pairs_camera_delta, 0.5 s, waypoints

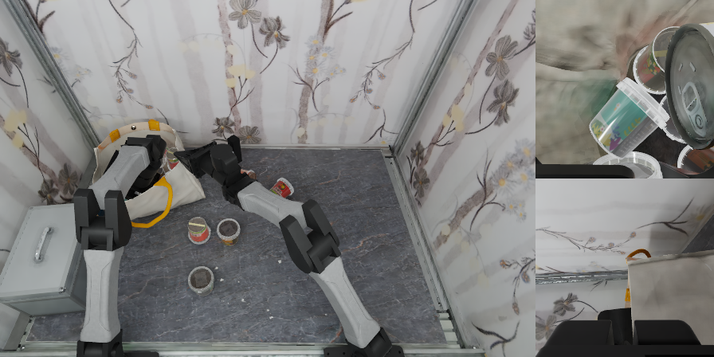R -265 -70 920, -71 -51 49, 3 68 74, 0. L -398 66 1031, -55 49 67, 7 -77 63, 66. Camera 895, 2 -62 -78

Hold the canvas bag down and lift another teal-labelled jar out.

R: position x=+0 y=+7 z=+9 rotation rx=-1.0 ry=+1.1 rz=-1.1 | L: position x=-4 y=-46 z=-38 rotation rx=+5.8 ry=-0.8 rz=+1.6 grip=-41
